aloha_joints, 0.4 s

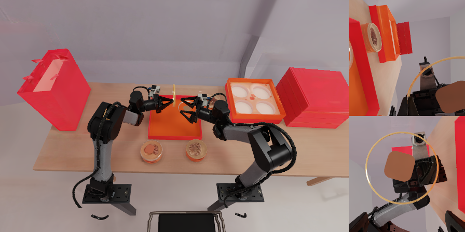R joints 23 93 40 51 -41 90, 350 -39 212, 44 90 -3, -4 -2 -100, 92. L joints -19 123 61 64 58 -85, 423 15 161, 22 -97 2, -12 0 99, 3. Camera -177 27 909, 56 -3 -83, -1 -100 3
[-0.327, 2.143, 1.070, 1.115, 1.015, -1.485, 0.03, 0.409, 1.627, 0.690, 0.895, -0.711, 1.572, 0.99]

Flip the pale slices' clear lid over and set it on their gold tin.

[-0.331, 2.146, 1.071, 1.134, 1.017, -1.491, 0.00, 0.422, 1.632, 0.691, 0.920, -0.716, 1.574, 1.00]
